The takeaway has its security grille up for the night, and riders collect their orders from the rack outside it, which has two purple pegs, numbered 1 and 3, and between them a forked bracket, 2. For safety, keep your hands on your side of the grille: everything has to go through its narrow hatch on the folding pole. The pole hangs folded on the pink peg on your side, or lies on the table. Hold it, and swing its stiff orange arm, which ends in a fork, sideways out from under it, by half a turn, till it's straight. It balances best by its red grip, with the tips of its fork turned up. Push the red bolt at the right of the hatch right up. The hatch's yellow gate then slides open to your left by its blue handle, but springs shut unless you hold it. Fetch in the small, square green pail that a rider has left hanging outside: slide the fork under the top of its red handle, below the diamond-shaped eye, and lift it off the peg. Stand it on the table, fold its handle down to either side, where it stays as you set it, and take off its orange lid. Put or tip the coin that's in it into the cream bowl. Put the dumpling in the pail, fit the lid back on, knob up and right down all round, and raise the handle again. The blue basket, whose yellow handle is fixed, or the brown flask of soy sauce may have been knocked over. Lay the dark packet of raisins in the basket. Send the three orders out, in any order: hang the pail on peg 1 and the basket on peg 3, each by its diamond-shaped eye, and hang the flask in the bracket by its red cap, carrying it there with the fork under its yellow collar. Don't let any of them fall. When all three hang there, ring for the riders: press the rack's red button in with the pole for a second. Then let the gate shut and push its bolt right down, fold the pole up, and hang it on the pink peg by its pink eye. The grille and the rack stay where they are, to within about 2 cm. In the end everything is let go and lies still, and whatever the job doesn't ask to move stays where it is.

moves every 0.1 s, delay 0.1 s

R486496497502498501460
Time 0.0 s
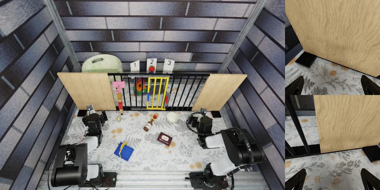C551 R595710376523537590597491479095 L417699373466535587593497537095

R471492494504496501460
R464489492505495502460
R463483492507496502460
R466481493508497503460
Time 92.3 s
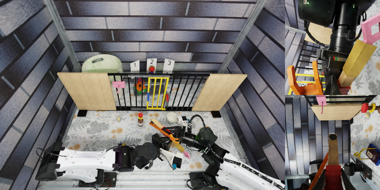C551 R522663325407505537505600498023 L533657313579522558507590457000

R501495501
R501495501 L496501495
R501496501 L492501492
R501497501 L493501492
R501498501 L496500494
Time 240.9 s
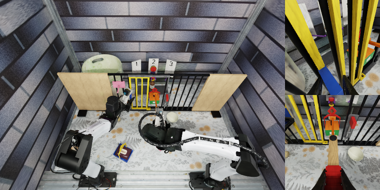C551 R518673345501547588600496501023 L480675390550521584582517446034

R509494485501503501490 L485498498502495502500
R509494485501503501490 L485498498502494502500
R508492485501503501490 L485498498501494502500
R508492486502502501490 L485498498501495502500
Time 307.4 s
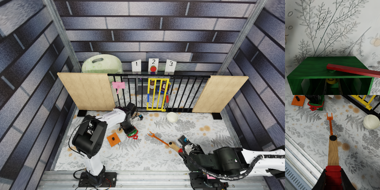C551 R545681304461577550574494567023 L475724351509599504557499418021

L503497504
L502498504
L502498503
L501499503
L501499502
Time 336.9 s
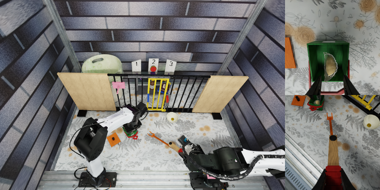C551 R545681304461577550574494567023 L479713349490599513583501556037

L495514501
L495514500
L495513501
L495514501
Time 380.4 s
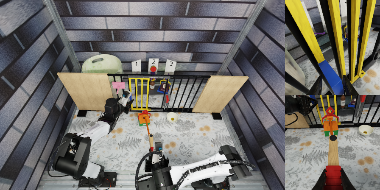C551 R510678308489546588599510507023 L479676387551521583582518445035

R522498527501514487490 L494494503502497500500
R518499520500510487490 L495494503502497500500
R516500513500507487490 L495494503502497500500
R513501505500504487490 L495494503502497500500
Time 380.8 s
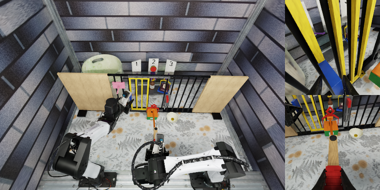C551 R514677317503546589599508492023 L479676387551521583582518445035

R511502502499502488490 L495494503502497500500
R509501500499501488490 L495494503502497500500
R509501500499501489490 L495494503502497500500
R509501500499501488490 L495494503502497500500
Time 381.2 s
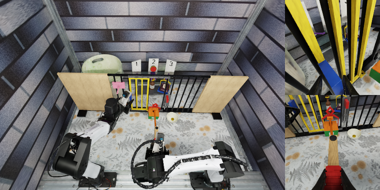C551 R514677317505545589599508491023 L479676387551521583582518445035

R509501500499501488490 L494494503502497500500
R509501500499500489490 L494494503502497500500
R510501500499500491490 L495494503502497500500
R509500500499500493490 L495494503502497500500
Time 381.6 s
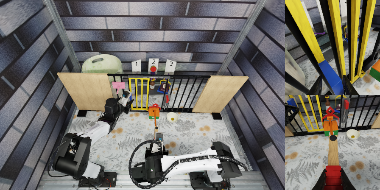C551 R514677317507545589599503490023 L479676387551521583582518445035

R507500500499500494490 L495494503502497500500
R505500500499500496490 L495494503502497500500
R502500500 L495494503502497500500
L494494503502497500500
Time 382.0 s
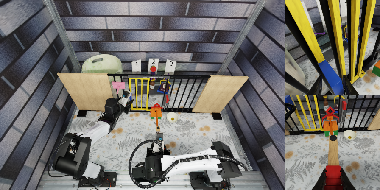C551 R516677317510545589599498490023 L479676387551521583582518445035

L495494503502497500500
L495494503502497500500
L495494503502497500500
R498500501 L495494503502497500500
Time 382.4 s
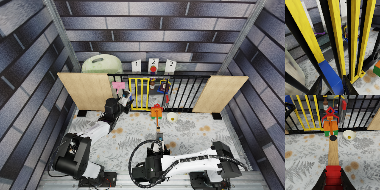C551 R517677317510545588599497490023 L479676387551521583582518445035

R497500502 L495494503502497500500
R496500504 L494494503502497500500
R496501505 L495494503502497500500
R496501504 L495494503502497500500
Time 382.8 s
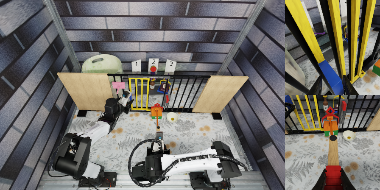C551 R517677318511546588599496490023 L479676387551521583582518445035

R496501502 L495494503502497500500
R494501505 L494494503502497500500
R492501510501498502490 L494494503502497500500
R493501514501498502490 L495494503502497500500
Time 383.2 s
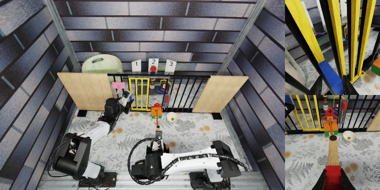C551 R516678320511546588599495490023 L479676387551521583582518445035

R494500515501498503490 L495494503502497500500
R496499515502498503490 L495494503502497500500
R498497515502498503490 L495494503502497500500
R498494515503498504490 L495494503502497500500
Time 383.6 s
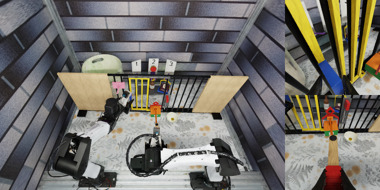C551 R515679324512547587599493490023 L479676387551521583582518445035

R498492515503499505490 L495494503502497500500
R498492515503499505490 L494494503502497500500
R498493516503499505490 L494494503502497500500
R499493516503498505490 L495494503502497500500
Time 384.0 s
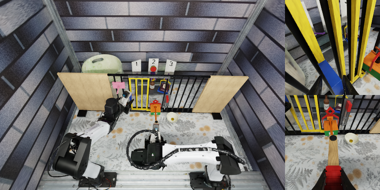C551 R515680329512548587599493490023 L479676387551521583582518445035

R499492516504498506490 L495494503502497500500
R498491515504498506490 L495494503502497500500
R496491515504499507490 L495494503502497500500
R495491516504499507490 L495494503502497500500
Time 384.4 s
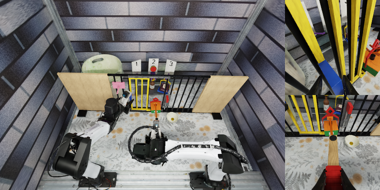C551 R516680333512548587599492491023 L479676387551521583582518445035

R496491516504499507490 L495494503502497500500
R497491516504499507490 L495494503502497500500
R497490516503499507490 L495494503502497500500
R495490516503499508490 L494494503502497500500
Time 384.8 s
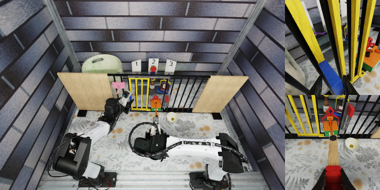C551 R516680338513547587599490491023 L479676387551521583582518445035

R495491516503499508490 L495494503502497500500
R495492515503499508490 L495494503502497500500
R494492515503499509490 L494494503502497500500
R494491511503499509490 L495494503502497500500
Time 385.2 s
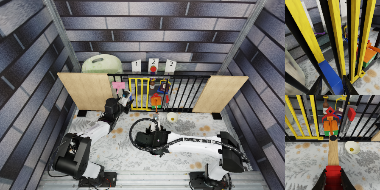C551 R517680344513547587599489491023 L479676387551521583582518445035

R493490510503499510490 L495494503502497500500
R493490509503499510490 L495494503502497500500
R494490510503499510490 L495494503502497500500
R495490508503499510490 L495494503502497500500
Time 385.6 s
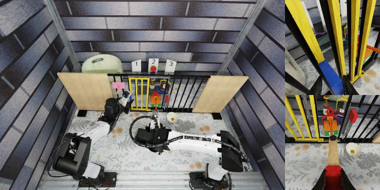C551 R516680346513547587599488491023 L479676387551521583582518445035

R494490508503499510490 L494494503502497500500
R493489508503498510490 L494494503502497500500
R493488509503498510490 L495494503502497500500
R493488508503499511490 L495494503502497500500
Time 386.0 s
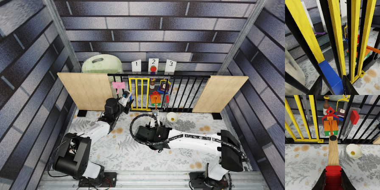C551 R516681349513547587599488492023 L479676387551521583582518445035

R493488505504499511490 L495494503502497500500
R493488503504499511490 L495494503502497500500
R493488502504499511490 L494494503502497500500
R494488502504499511490 L494494503502497500500
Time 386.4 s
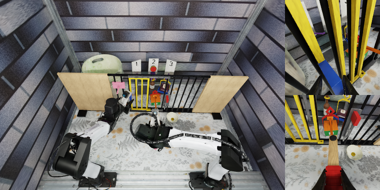C551 R516681350513548587599487493023 L479676387551521583582518445035

R494488502504500511490 L495494503502497500500
R494488502503500510490 L495494503502497500500
R493491502503500509490 L495494503502497500500
R494495502502500506490 L495494503502497500500
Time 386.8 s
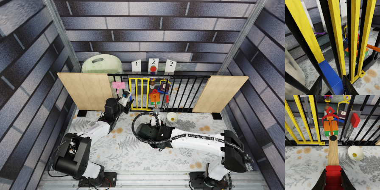C551 R516679350510547588599492493023 L479676387551521583582518445035

R495498501501500504490 L495494503502497500500
R497500501 L495494503502497500500
L494494503502497500500
L494494503502497500500
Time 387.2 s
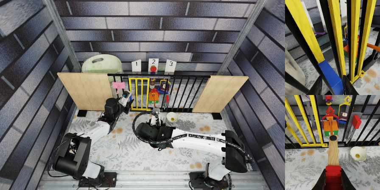C551 R515677350508546589600497493023 L479676387551521583582518445035

R501501501500498500490 L495494503502497500500
R502500503500497500490 L495494503502497500500
R504498504500495499490 L495494503502497500500
R504495505500494500490 L495494503502497500500
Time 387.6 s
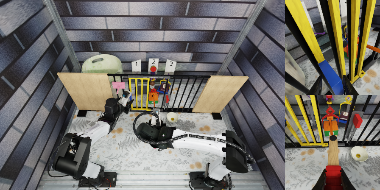C551 R515678351506546589600497494023 L479676387551521583582518445035

R503493505500493500490 L495494503502497500500
R501494505500492500490 L495494503502497500500
R500495505500492500490 L495494503502497500500
R499496505500492500490 L495494503502497500500
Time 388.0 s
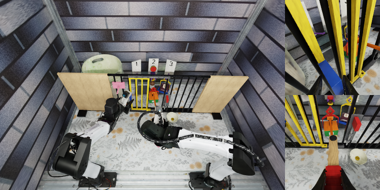C551 R518677352502546589600497500023 L479676387551521583582518445035

R498496505500492501490 L494494503502497500500
R498495505501492501490 L495494503502497500500
R498494506501491502490 L495494503502497500500
R498494506501491502490 L495494503502497500500
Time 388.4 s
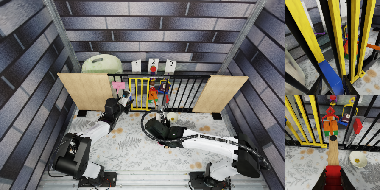C551 R520677353497547588600495506023 L479676387551521583582518445035

R497493507501491502490 L494494503502497500500
R495493506501491502490 L495494503502497500500
R495493506501491503490 L495494503502497500500
R495493506501491503490 L495494503502497500500
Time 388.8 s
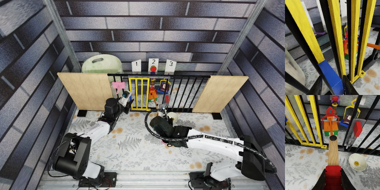C551 R522677355492547588599495512023 L479676387551521583582518445035

R495493507501491503490 L495494503502497500500
R494492507501491503490 L495494503502497500500
R494491507501491504490 L495494503502497500500
R494491507501491504490 L495494503502497500500
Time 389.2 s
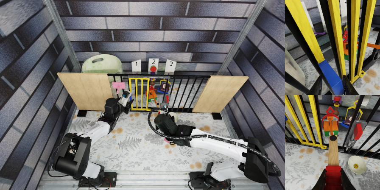C551 R523676357488548587598494517023 L479676387551521583582518445035

R494491507501491504490 L495494503502497500500
R493491507502491504490 L495494503502497500500
R492491507502490505490 L495494503502497500500
R492490507502490505490 L495494503502497500500
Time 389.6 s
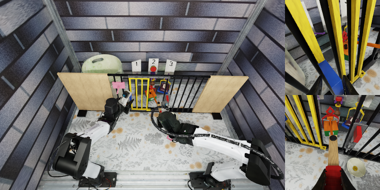C551 R525676359484548586597494522023 L479676387551521583582518445035

R492489507502490505490 L495494503502497500500
R491487507502490505490 L495494503502497500500
R491487508503490505490 L495494503502497500500
R490488508503490506490 L494494503502497500500
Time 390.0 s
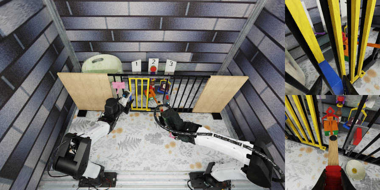C551 R526676361480549585596494527023 L479676387551521583582518445035

R490487508503490506490 L494494503502497500500
R490487508503490506490 L495494503502497500500
R490485508503490506490 L495494503502497500500
R490484508504490506490 L495494503502497500500
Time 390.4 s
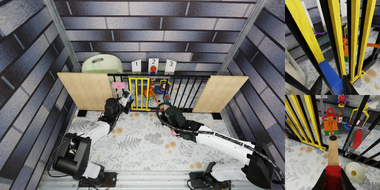C551 R527676363476550583595494531023 L479676387551521583582518445035

R489484508504490506490 L495494503502497500500
R488484508504490506490 L495494503502497500500
R487484506504491506490 L495494503502497500500
R487484505504492507490 L494494503502497500500
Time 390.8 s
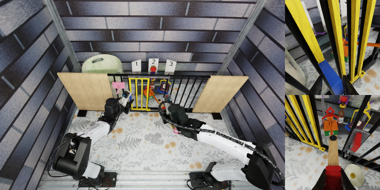C551 R529676365472551581593494535023 L479676387551521583582518445035

R486483503504493507490 L495494503502497500500
R486483503505494507490 L495494503502497500500
R487483503505495507490 L495494503502497500500
R487483503505495507490 L495494503502497500500
